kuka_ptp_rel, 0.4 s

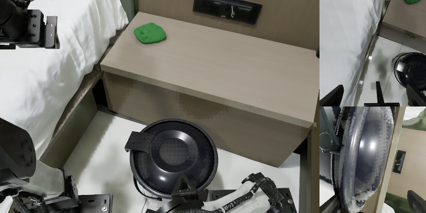R joints 120 145 44 -50 58 58, 70 -67 -49, 96 2 -26, 26 12 96, 94. L joints 12 77 98 -84 6 12, 275 271 318, 47 -1 -89, -2 -100 0, 94. Camera -196 12 702, 60 -2 -80, -4 -100 0

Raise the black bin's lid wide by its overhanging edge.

R: PTP_REL {A1 -2.11, A2 -6.81, A3 -1.49, A4 -4.38, A5 1.34, A6 -5.63}
